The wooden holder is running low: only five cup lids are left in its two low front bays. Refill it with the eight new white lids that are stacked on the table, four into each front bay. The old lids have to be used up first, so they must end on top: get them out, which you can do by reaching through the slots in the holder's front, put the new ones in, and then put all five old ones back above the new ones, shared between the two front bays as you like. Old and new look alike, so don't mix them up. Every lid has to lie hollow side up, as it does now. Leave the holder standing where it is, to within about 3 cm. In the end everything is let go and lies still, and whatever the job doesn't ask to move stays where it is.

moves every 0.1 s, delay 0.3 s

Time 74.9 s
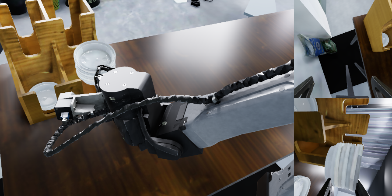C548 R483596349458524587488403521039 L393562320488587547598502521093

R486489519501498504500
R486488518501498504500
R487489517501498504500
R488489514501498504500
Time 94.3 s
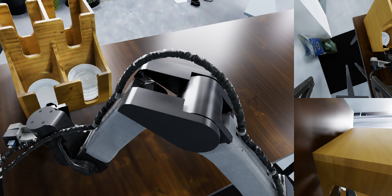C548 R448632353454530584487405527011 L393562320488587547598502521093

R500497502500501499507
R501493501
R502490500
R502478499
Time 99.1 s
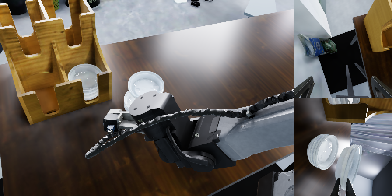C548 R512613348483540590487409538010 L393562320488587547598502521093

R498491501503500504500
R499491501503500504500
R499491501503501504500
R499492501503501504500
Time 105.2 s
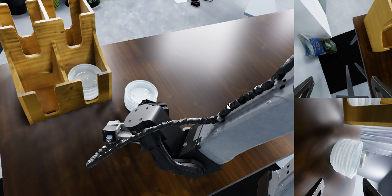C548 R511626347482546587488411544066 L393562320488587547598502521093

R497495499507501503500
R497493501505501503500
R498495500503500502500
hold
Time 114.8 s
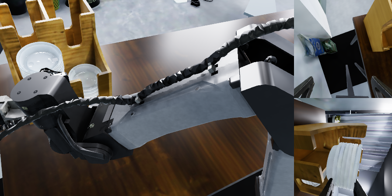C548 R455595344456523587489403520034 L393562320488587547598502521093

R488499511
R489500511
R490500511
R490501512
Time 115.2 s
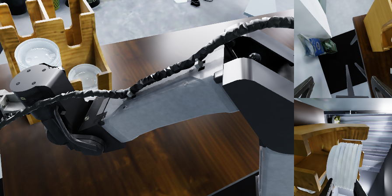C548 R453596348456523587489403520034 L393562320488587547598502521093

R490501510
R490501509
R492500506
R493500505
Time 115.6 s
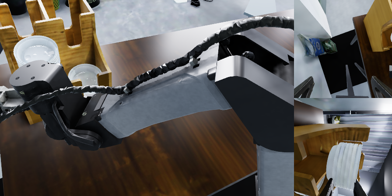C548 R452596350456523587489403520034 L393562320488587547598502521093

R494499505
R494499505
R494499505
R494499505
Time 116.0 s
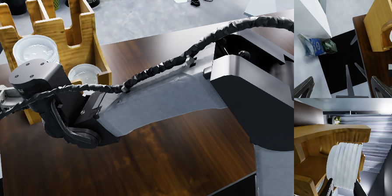C548 R451596351455523587489403520034 L393562320488587547598502521093

R494499505
R495500504
R497500502
R498500500
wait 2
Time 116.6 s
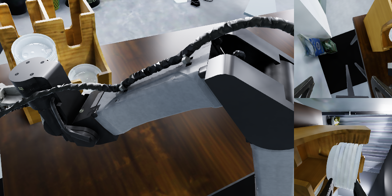C548 R450596352455522586490402519034 L393562320488587547598502521093

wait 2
R499507499
R499513499501500500500
R499527498
R500539498
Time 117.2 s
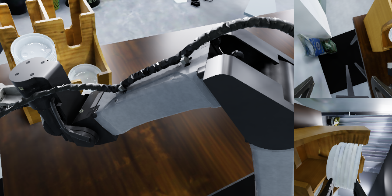C548 R449596352454522586490402519034 L393562320488587547598502521093

R503548497
R504551497
R504534496
R504526497
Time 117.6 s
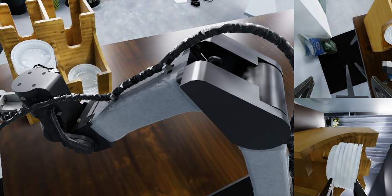C548 R448603352454520586491402518034 L393562320488587547598502521093

R504521497
R504524497
R505524496
R506522496
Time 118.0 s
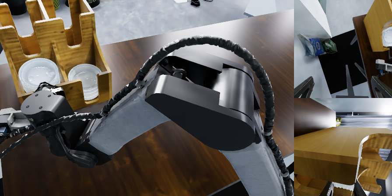C548 R448615352454521586490402518034 L393562320488587547598502521093

R505517497
R505517497
R506518497
R506517496
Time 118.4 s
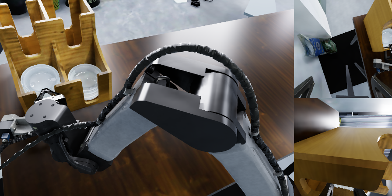C548 R448621352454520586491402518034 L393562320488587547598502521093

R505515497
R505514496
R506512497
R506510497
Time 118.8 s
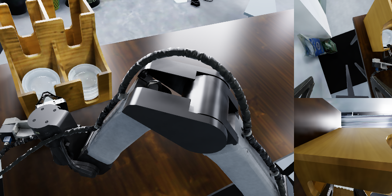C548 R448624353454520586492402518034 L393562320488587547598502521093

R506508496500501498515
R506508495500501498515
R507510495500501497509
R508511496500501497500
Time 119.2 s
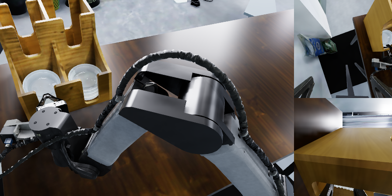C548 R448625352454520586492402518034 L393562320488587547598502521093

R508511496499501496500
R508511496499501496500
R508511496499501496500
R508511496499501496500
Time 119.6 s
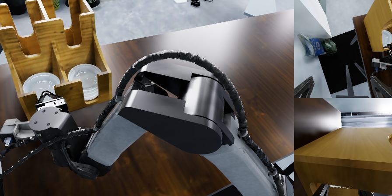C548 R448625353453519587493402517048 L393562320488587547598502521093

R508511496499501496500
R508511496499501496500
R508511496499501496500
R507509496499501497500
R504506497
R502504498
R501502498
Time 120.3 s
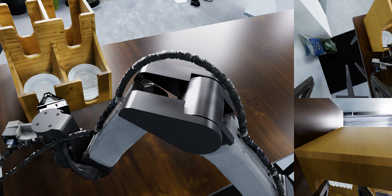C548 R449626352454520587492402518048 L393562320488587547598502521093

R501502498
R501502498
R501503498
R501502498
R501502498
R501502499
R501503499
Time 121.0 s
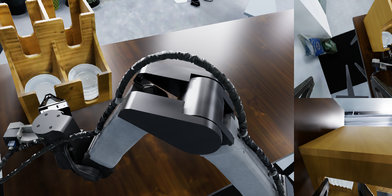C548 R450627352454520587491402518048 L393562320488587547598502521093

R501502498
R501502499
R501503498
R501503498
R501502499
R501502499
R501502499
R503500495
R505498491
R508493485
R510487481
R514474476
R514459471
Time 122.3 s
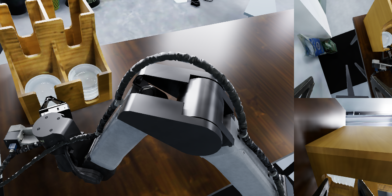C548 R450628350454521587490402518048 L393562320488587547598502521093

R514442469501501505540
R514435468501502505540
R515443473500502504526
R516455478500502502507
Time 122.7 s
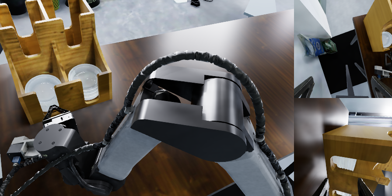C548 R455624342454523586486403518057 L393562320488587547598502521093

R514472486
R512483491499502498500
R508490496
R506491498
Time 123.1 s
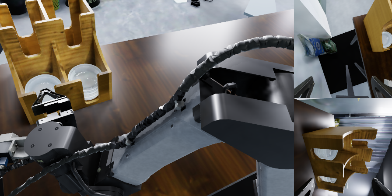C548 R458607332453519586491402517093 L393562320488587547598502521093

R504490499
R503489499
R502488499500501503500
R502487499500501504500
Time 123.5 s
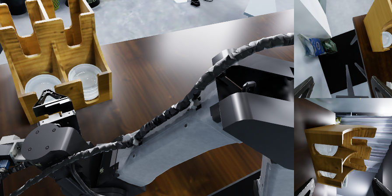C548 R460606331455521587488402518093 L393562320488587547598502521093

R502487499500501504500
R501487499500500504500
R501487499500500503500
R501487499500500503500
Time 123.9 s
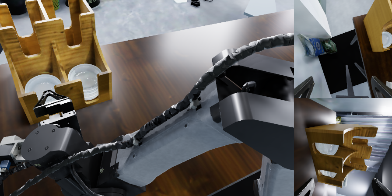C548 R460607331455522587487402518093 L393562320488587547598502521093

R501487499500500503500
R501487499500500504500
R501487499500500504500
R501489499500500503500
R501491499
R501492499
R501492499
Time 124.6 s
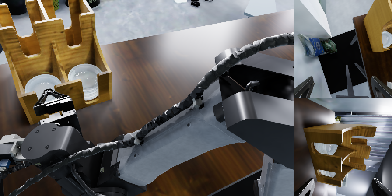C548 R460606331455521587488402518093 L393562320488587547598502521093

R501492499
R501492499
R500493499
R500496499
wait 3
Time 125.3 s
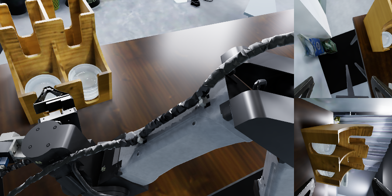C548 R460604331455520587490402518093 L393562320488587547598502521093

hold
hold
hold
hold
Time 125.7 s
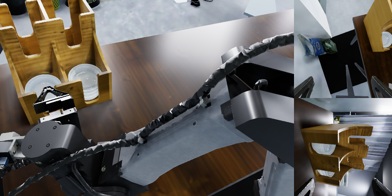C548 R460603331455520587490402518093 L393562320488587547598502521093

hold
hold
hold
hold
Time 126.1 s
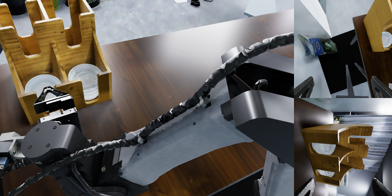C548 R460604331455520587490402518093 L393562320488587547598502521093

hold
hold
hold
hold
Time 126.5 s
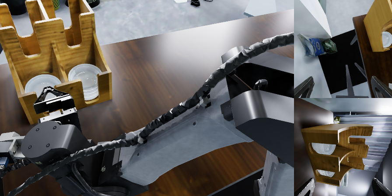C548 R460604331455520587490402518093 L393562320488587547598502521093

done
